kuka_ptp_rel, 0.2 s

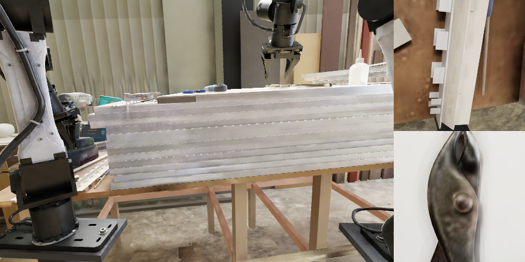R joints 25 107 124 -85 9 23, 379 -160 280, 42 2 -91, 2 -100 -2, 50. L joints 40 82 63 -73 17 28, 203 419 121, 15 -24 -96, 19 -95 26, 13. Camera -305 11 253, 97 12 -20, 11 -99 -5

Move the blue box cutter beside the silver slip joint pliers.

R: PTP_REL {A1 2.03, A2 4.07, A3 13.19, A4 -6.31, A5 0.64, A6 0.27}
R: GRIP(50.5)
L: GRIP(13.3)
